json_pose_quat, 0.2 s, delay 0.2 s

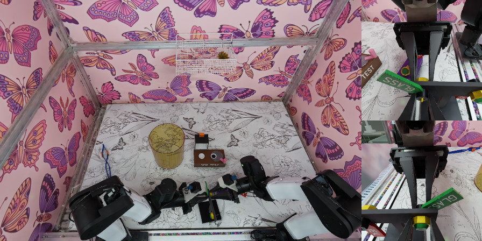R 152 -53 96, -16 95 -28, 99 16 -3, 21. L 145 -15 93, 17 -93 -32, -98 -18 0, 15. Camera -117 66 887, 64 0 -77, -2 -100 -2
{"right": {"position": [0.152, -0.053, 0.096], "rotation": [0.465, -0.526, -0.603, -0.379], "gripper": 0.021}, "left": {"position": [0.145, -0.015, 0.093], "rotation": [0.374, 0.624, -0.518, 0.450], "gripper": 0.015}}

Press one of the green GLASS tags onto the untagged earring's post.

{"right": {"position": [0.151, -0.056, 0.096], "rotation": [0.465, -0.525, -0.604, -0.379], "gripper": 0.036}, "left": {"position": [0.144, -0.015, 0.093], "rotation": [0.375, 0.623, -0.520, 0.448], "gripper": 0.030}}
